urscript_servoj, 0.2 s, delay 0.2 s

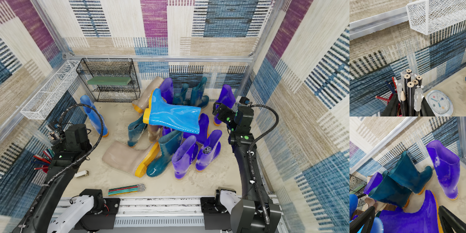R joints -10 61 55 -9 -17 32, 377 -319 320, 96 13 -26, -5 -82 -57, 93. L joints -3 46 47 -32 -68 -17, 210 450 298, 37 91 -20, 89 -41 -22, 27. Camera -133 -68 868, 64 -1 -77, -1 -100 1
servoj([-0.1728, 1.0609, 0.9660, -0.1565, -0.2950, 0.5592]) # right
rq_move(0) # right
servoj([-0.0601, 0.7992, 0.8120, -0.5504, -1.1885, -0.2945]) # left
rq_move(180) # left

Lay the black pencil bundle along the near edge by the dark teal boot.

servoj([-0.3846, 0.7825, 0.7828, -0.9054, -1.2187, -0.4274]) # left
rq_move(196) # left
